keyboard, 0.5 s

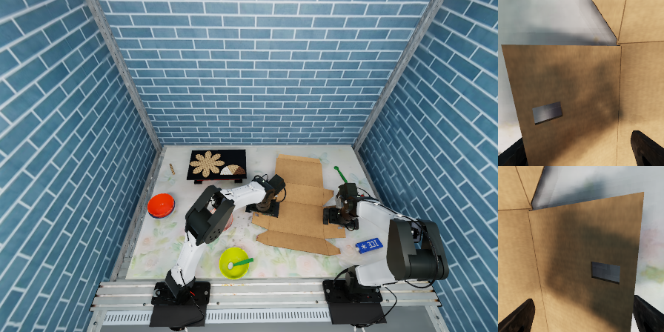R 387 859 400, 2 98 19, 98 1 -18, 92. L 70 861 454, 4 98 19, 98 -1 -19, 92. Camera 889, 1 77 64, 100 -1 0

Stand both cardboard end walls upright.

R> f1 s1 L> x1
